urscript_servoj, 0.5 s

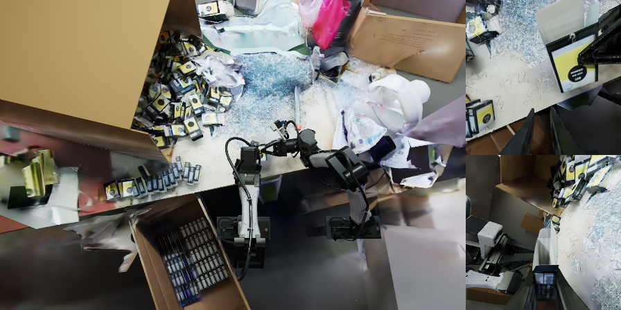R joints 32 132 60 69 -65 62, 321 152 107, -13 99 -1, 43 5 -90, 22. L joints -2 64 44 -47 0 15, 250 224 117, 40 -1 -92, -25 -96 -10, 22. Camera -53 281 1437, 26 0 -97, -1 -100 0
servoj([0.5567, 2.2995, 1.0514, 1.2010, -1.1418, 1.0828]) # right
rq_move(193) # right
servoj([-0.0267, 1.1166, 0.7703, -0.8221, -0.0019, 0.2552]) # left
rq_move(195) # left

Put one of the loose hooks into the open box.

servoj([0.5615, 2.2553, 1.0156, 1.1775, -1.1238, 0.6355]) # right
rq_move(199) # right
servoj([0.1770, 1.3536, 0.9182, -0.9931, 0.0857, 0.8868]) # left
rq_move(197) # left
